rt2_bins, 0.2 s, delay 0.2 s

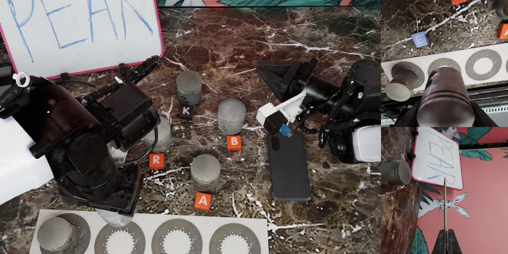R 433 -122 154, 53 85 -2, 4 -1 100, 2. L 175 138 152, -2 1 -100, -19 -98 -1, 58. Camera 5 0 713, 48 2 -88, 1 -100 -2

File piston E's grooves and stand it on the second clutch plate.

0 128 128 128 127 128 128 255 127 129 104 128 128 129 207
